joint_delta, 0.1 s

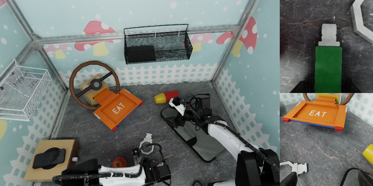R joints 5 85 53 -8 -49 -32, 367 -145 182, 44 79 -42, 88 -48 0, 80. L joints -78 108 64 -48 -24 -96, 137 16 16, 40 12 -91, 32 -95 1, 56. Camera -50 1 861, 64 0 -77, -4 -100 -3

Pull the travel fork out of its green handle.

R500500500501500500498 L500500500500500500496
